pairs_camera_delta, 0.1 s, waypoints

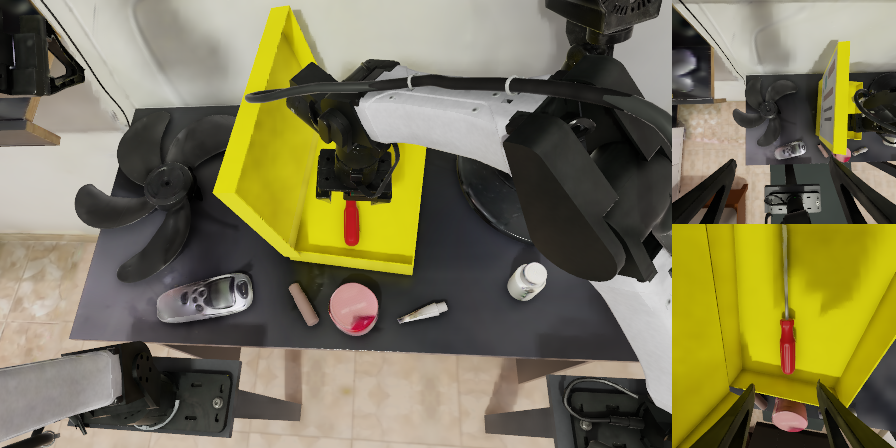R 24 -41 696, -2 37 93, 100 3 1, 61. L -295 -144 426, 15 -11 98, 99 2 -14, 92. Camera 715, -12 -41 -91

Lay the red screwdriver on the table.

R: position x=+4 y=+5 z=+7 rotation rx=-2.3 ry=-0.9 rz=-0.7 grip=-1 | L: position x=+0 y=+0 z=+0 rotation rx=+0.1 ry=+0.0 rz=+0.0
